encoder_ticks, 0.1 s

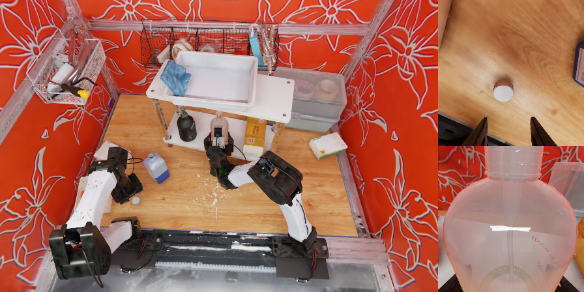R joints 51 121 59 52 51 6, 413 6 122, 99 0 -10, 1 -100 4, 73. L joints 8 58 40 -67 0 -31, 148 328 73, 6 0 -100, 64 -77 4, 43. Camera -173 -21 932, 55 3 -84, 5 -100 0
2632,3423,2717,2644,2630,2112,73,2142,2712,2500,1281,2048,1694,43

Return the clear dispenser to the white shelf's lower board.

2624,3457,2732,2693,2622,2110,32,2141,2716,2494,1290,2019,1684,44
